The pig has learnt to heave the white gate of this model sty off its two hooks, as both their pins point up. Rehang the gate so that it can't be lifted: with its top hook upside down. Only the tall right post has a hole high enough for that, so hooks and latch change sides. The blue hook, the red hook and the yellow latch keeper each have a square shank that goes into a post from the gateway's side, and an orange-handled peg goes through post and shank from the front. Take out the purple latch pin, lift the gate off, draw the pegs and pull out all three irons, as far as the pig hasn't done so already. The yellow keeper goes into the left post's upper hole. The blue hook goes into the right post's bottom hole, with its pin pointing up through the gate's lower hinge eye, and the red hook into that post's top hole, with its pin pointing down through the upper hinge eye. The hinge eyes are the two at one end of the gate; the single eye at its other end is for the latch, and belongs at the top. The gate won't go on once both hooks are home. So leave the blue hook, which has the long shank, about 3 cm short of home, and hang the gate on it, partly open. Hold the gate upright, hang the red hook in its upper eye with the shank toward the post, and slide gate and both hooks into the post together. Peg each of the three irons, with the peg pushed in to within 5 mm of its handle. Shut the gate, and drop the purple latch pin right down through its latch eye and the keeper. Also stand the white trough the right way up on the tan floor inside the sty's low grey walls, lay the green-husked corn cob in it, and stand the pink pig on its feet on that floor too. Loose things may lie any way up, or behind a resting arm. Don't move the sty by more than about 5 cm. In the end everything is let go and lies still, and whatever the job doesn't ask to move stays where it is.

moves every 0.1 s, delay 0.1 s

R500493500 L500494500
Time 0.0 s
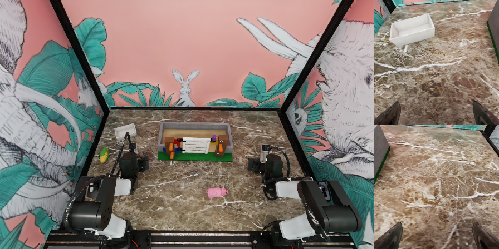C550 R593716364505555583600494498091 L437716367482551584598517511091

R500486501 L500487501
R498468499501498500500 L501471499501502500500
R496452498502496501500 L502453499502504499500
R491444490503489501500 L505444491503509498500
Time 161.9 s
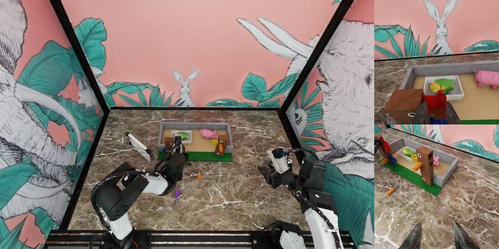C550 R579679335452552571583501555042 L493690375499512599599512499024

L505496511
L505496510
L505495508
L505496507
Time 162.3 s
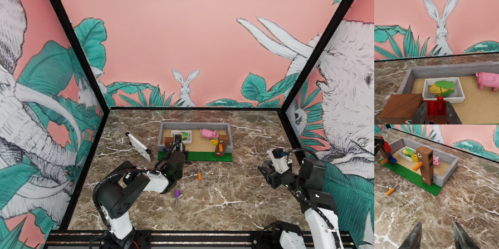C550 R579679335452552571583501555042 L493690377499512599599512499024

L504496505
L504496505
L504496504
L504496505
L504496505
L504496504
L504496504
L504496504
L504496504
L504496504
L503497504
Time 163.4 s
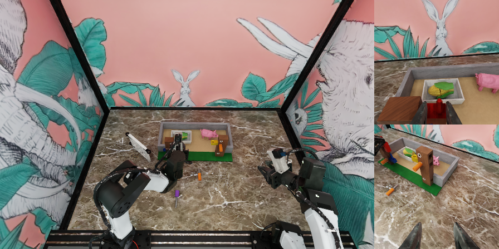C550 R579679335452552571583501555042 L494690378500511599599511499024

L502499502
hold
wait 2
L500500501499500500495
L501500500499500500495
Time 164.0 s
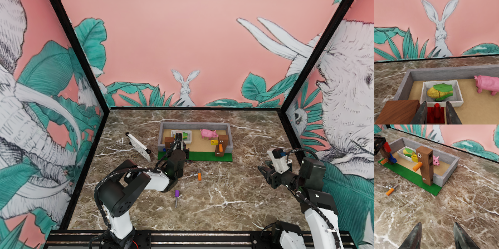C550 R579679335452552571583501555042 L494689378500511599599511499022

L501500500500500500494
L500501500499500501494
L500502500499500501494
L500502500499500501494
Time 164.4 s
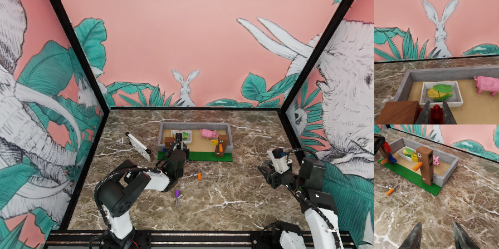C550 R579679335452552571583501555042 L494689378500511599599511499014

L500501500499500501495
L500501500499500501495
L500502500499500501495
L500502500499500501495
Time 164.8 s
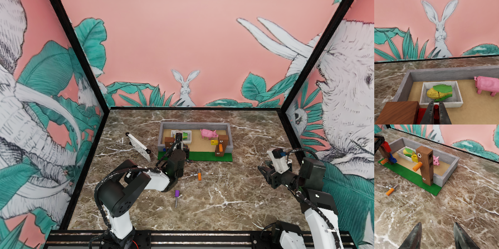C550 R579679335452552571583501555042 L494689378500511599599511499008

L500502500499500501495
L500502500499500501495
L500502500499500501507
hold
hold
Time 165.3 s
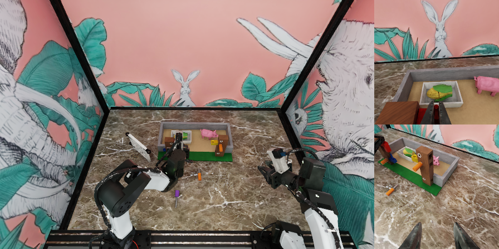C550 R579679335452552571583501555042 L494689378500511599599511499007

hold
hold
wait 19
L501499497500501498509
L502498495500502495500
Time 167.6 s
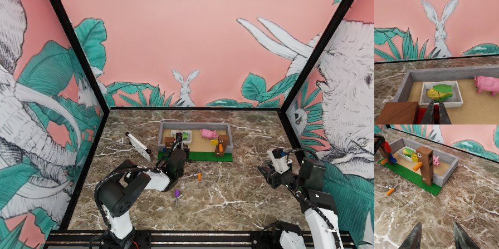C550 R579679335452552571583501555042 L494689379500511599599511499007

L503496493501502493500
L506496493501502494500
L508497494501502495500
L508497494501502496500
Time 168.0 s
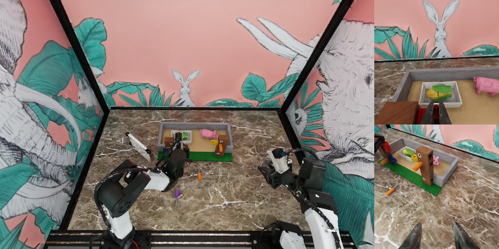C550 R579679335452552571583501555042 L494689379500511599600509499008

L511497494501502497500
L513497494500502497500
L513497495501502497500
L516497495501503497500
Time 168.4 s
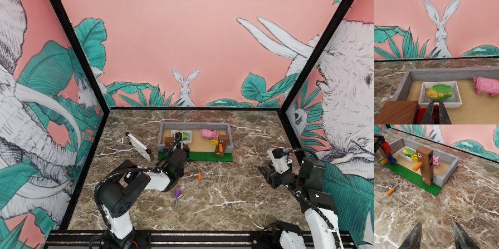C550 R579679335452552571583501555042 L495689378499511599600508500008

L518497495501503497500
L517497495501503497500
L518497496501503497500
L516497497502502497500
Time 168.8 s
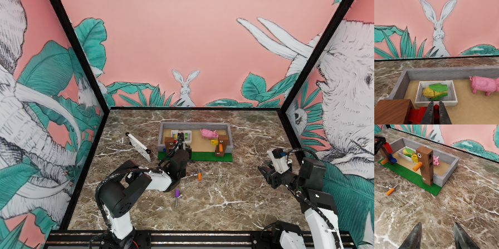C550 R579679335452552571583501555042 L498689378500512599600508499008

L514497498502502497500
L511496498502501497500
L507495499502501497500
L505493500503500496500
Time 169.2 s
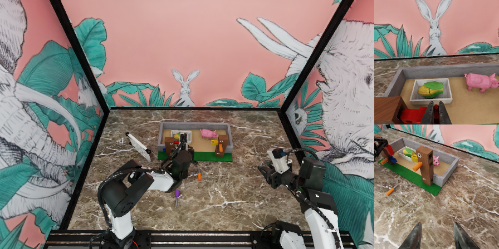C550 R579679335452552571583501555042 L500691377502514599599510497008

L505489501504500495500
L505487501504500495500
L505486501505500495500
L505485501505500495500
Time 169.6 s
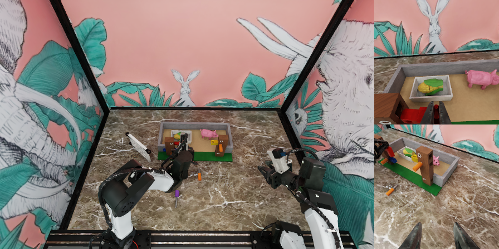C550 R579679335452552571583501555042 L500692377502515599599510496008

L505485501505500495500
L505485501505500495500
L505484501505500495500
L505484501506500495500
L505484501506500494500
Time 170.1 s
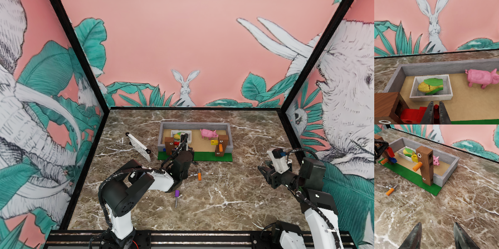C550 R579679335452552571583501555042 L500692376502516599599510496008

L505484501506500494500
L505484501506500494500
L505484501506500494500
L505484501506500494500
L504484501506500494500
L504484502506500494500
L504484502506500494500
L504484502506500494500
L504484502506500494500
L504484501506500494500
L504485501505500495500
L503488501504500496500
L502489501503500497500
